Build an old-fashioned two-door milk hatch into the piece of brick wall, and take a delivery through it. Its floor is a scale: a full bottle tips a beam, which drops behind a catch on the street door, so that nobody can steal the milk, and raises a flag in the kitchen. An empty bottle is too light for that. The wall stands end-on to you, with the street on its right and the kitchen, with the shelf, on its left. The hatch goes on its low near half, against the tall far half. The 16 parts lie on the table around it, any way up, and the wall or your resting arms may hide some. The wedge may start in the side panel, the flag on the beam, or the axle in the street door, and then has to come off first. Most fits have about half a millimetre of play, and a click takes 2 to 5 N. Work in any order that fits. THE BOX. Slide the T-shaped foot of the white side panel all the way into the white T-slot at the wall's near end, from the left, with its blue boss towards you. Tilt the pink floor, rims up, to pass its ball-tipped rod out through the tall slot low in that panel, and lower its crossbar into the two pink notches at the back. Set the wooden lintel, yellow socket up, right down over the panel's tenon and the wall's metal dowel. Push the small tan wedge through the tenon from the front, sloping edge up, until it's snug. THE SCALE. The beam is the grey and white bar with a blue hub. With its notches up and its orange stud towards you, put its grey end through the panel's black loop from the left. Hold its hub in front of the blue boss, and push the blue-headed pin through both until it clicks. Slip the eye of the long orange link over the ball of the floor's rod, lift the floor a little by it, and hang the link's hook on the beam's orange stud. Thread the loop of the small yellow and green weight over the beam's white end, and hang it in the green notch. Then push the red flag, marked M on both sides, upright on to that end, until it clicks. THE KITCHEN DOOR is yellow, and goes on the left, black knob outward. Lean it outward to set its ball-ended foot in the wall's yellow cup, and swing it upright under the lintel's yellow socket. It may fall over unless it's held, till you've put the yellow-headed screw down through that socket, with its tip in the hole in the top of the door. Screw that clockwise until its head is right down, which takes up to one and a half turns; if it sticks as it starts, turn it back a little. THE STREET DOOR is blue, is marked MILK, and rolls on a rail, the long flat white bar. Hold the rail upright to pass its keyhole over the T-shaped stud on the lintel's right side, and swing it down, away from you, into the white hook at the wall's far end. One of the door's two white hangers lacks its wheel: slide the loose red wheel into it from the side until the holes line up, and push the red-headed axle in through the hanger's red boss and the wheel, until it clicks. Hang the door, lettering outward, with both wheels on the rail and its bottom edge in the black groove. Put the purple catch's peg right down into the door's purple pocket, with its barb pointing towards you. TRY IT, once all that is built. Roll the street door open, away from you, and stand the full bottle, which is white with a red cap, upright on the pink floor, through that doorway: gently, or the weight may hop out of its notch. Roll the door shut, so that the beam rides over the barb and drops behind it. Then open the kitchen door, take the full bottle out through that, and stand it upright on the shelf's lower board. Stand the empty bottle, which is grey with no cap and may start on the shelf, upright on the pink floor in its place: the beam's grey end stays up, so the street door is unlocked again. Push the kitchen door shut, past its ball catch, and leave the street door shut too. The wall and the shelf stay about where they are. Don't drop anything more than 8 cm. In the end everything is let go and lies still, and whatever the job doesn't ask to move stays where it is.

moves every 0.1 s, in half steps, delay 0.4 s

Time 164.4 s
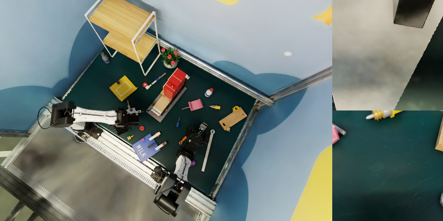C578 R554741272552557564580494440091 L422746279465594498545515412091

L519470497499500491500
L512482497498500494500
L514486496500500493500
L517486496499500491500
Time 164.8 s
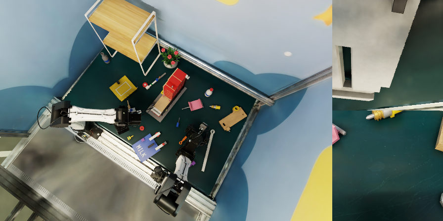C578 R554741272552557564580494440091 L426737280466594498545514412091

L519488497499500491500
L518488498499500491500
L512492497500500493500
L505496497
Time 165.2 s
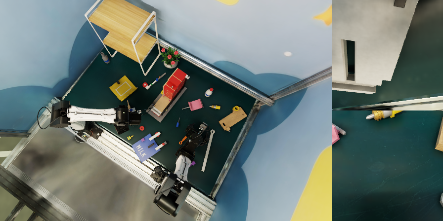C578 R554741272552557564580494440091 L426736280465594498545515412091

L503500498
L503502498
L503502498
hold
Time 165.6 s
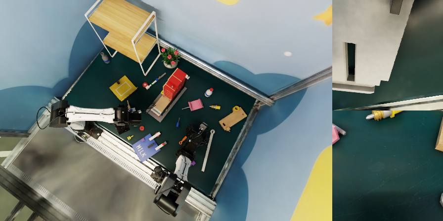C578 R554741272552557564580494440091 L428734280468595498545513412091

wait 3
L507488500
L512474500
L512466500
L502468499
L490482499498500508500
L486494500498500511500
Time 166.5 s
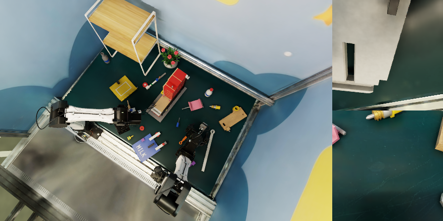C578 R554741272552557564580494440091 L429733280470596498545513412091

L484502501499500510500
L488504500499500510500
L489504502500500507500
L491504501500500507500
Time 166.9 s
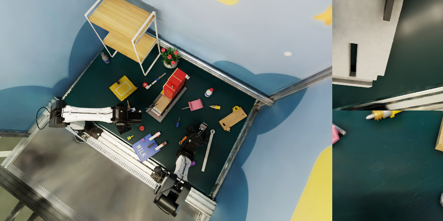C578 R554741272552557564580494440091 L432728280473596499546511412091

L491504501500500507500
L494504502
L496504500
hold
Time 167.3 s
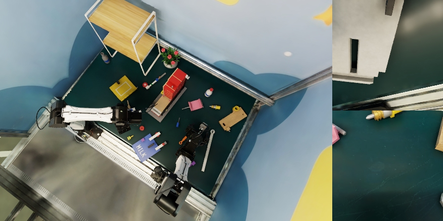C578 R554741272552557564580494440091 L431728279472596498546512412091

hold
hold
L503524519501512494500
L505548537501526490500
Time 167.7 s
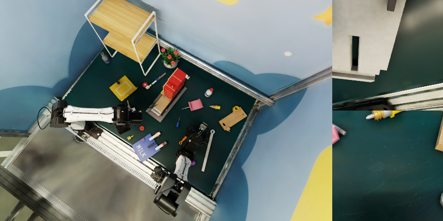C578 R554741272552557564580494440091 L430728279469595498545513412091

L505546535501524490500
L502550541504526491500
L504550540505526490500
L501544535504522491500
L497542533505518492500
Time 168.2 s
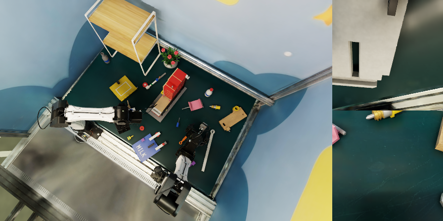C578 R554741272552557564580494440091 L429732281469595498541512410091

L500536531504516491500
L496538527505514492500
L500526522505512492500
L501522516503508493500
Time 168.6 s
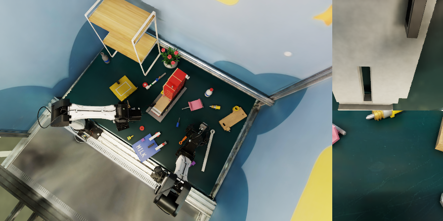C578 R554741272552557564580494440091 L427739286469595501533512406091

L500520512504504495500
L495522510
L494518509
L494518509503502498500
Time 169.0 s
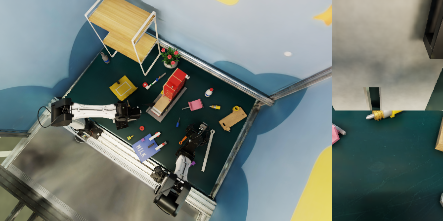C578 R554741272552557564580494440091 L425743288469595502529512405091

L494518509
L491520508502500499500
L491518508
L495514508
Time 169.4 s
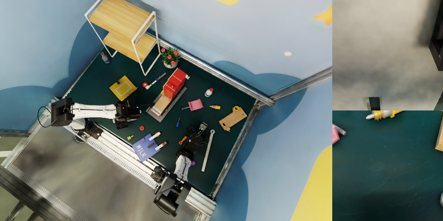C578 R554741272552557564580494440091 L425746288469595503528512405091

L500512507
L502510506
L502510506
L500510507
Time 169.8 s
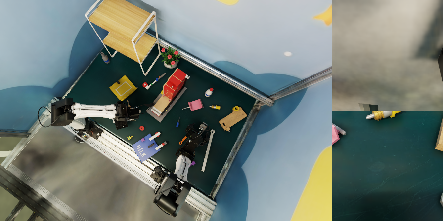C578 R554741272552557564580494440091 L423747289469595502529512405091

L500510504
L500508504
L500508504
L500508504
L500508504
L500510504501502497470
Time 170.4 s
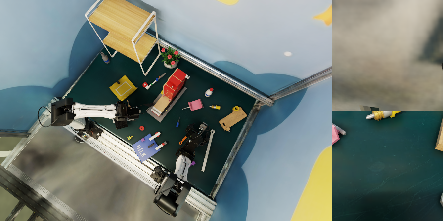C578 R554741272552557564580494440091 L423748289469595503529512405091

L502514506501502497470
L504512500498502497460
L508510497498502497467
L508512497498502497478
L505508497498500497490
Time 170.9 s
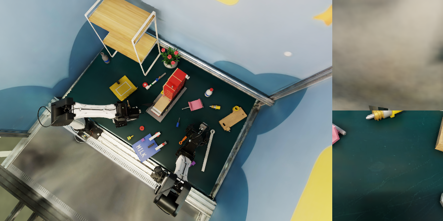C578 R554741272552557564580494440091 L423748290468595505528515405078

L505508497498500497491
L506508498498500497491
L506508498
L506508498
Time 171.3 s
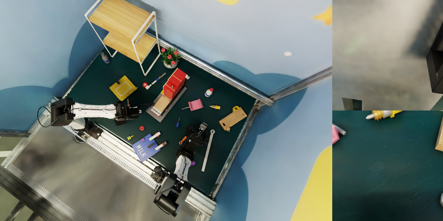C578 R554741272552557564580494440091 L423747290469595505528514405040

L504508500
L504508500
L504508500
L504508500
L504508500
L504508500
L504508500
L504508500
L504508500
L504508500
L504508500
L504508500
L504508500
L504508500
L504508500
L504508500
L504508500501500497521
L504508500501500497521
L504508500499500498516
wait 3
